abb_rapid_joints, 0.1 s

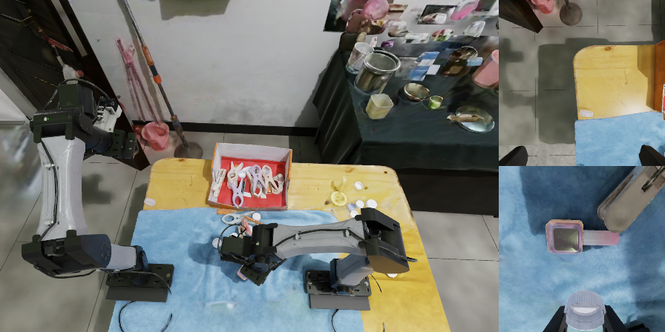R joints 86 88 60 -63 1 31, 15 -60 81, 0 -2 -100, 82 -58 1, 30. L joints 12 77 99 -85 7 12, 275 351 312, 46 -2 -89, -2 -100 1, 92. Camera -174 -13 923, 55 0 -83, 3 -100 3
T_ROB_R: MoveAbsJ [85.8,87.7,60.0,-62.9,0.7,31.2], vmax, fine, tool0;
T_ROB_R: g_MoveTo 29.8;
T_ROB_L: MoveAbsJ [11.7,76.7,98.7,-84.7,7.1,11.6], vmax, fine, tool0;
T_ROB_L: g_MoveTo 92.0;

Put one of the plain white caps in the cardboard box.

T_ROB_R: MoveAbsJ [85.8,86.4,60.8,-64.1,0.8,31.3], vmax, fine, tool0;
T_ROB_R: g_MoveTo 23.9;
